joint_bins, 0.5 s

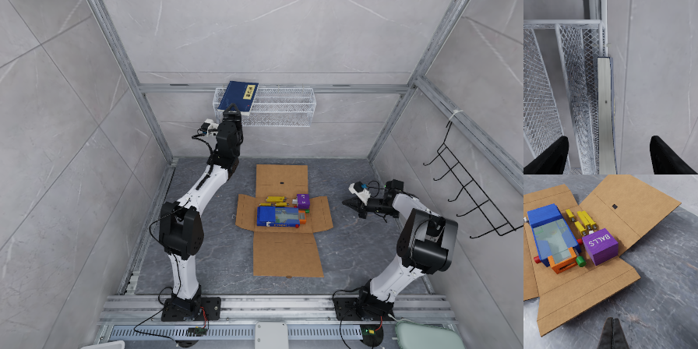R joints -22 102 66 -42 -59 -74, 373 -300 114, 42 75 -51, 86 -51 -3, 0. L joints -20 111 102 18 -20 -87, 586 165 409, 99 2 13, -13 0 99, 70. Camera -114 64 889, 64 -1 -77, 0 -100 1

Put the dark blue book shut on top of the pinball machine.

128 128 128 128 128 128 0 130 140 146 122 130 128 190
